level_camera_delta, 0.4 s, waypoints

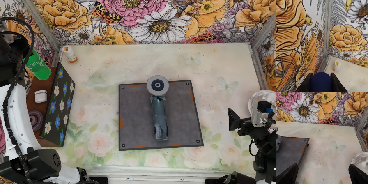R 358 687 259, -13 34 93, 99 1 14, 93. L -459 510 469, -36 36 86, 92 2 38, 31. Camera 910, -4 89 45, 100 5 0

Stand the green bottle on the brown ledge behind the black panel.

R500500500500500500501 L499504502499500500469
